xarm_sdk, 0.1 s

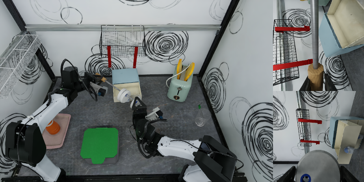R 320 -67 240, 99 13 1, 1 1 -100, 74. L 474 128 267, 68 -64 -34, -25 24 -94, 22. Camera -132 -48 895, 63 -2 -77, -2 -100 1
right.set_servo_cartesian([319.8, -66.8, 240.5, -89.6, 0.8, -82.6])
right.set_gripper_position(697)
left.set_servo_cartesian([473.5, 128.1, 267.3, -110.1, 0.3, -133.3])
left.set_gripper_position(208)

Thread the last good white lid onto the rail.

right.set_servo_cartesian([319.8, -66.8, 240.5, -89.5, 0.7, -82.7])
right.set_gripper_position(569)
left.set_servo_cartesian([470.4, 120.4, 267.3, -110.1, 0.3, -134.0])
left.set_gripper_position(0)
